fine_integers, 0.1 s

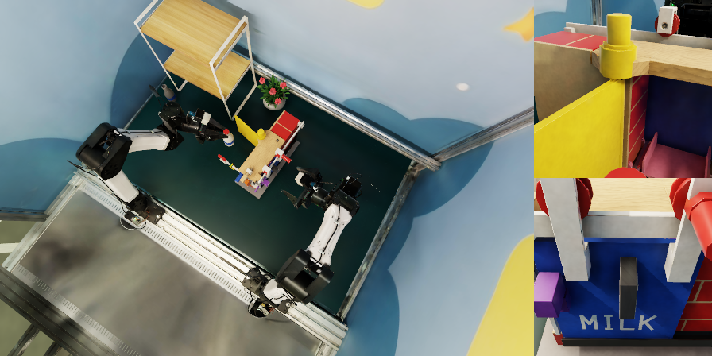R 375 -171 174, 6 94 -34, 100 -6 1, 91. L 397 130 170, 33 -94 -1, -94 -33 4, 20. Camera 183 -180 1007, 18 11 -98, 53 -84 1
37458,-17086,17439,-15077,-14265,-10669,9112,39651,12963,17030,14724,-10021,14218,2036

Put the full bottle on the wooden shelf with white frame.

37457,-17086,17424,-15104,-14256,-10661,9180,41104,17383,19211,16525,-8280,16309,0
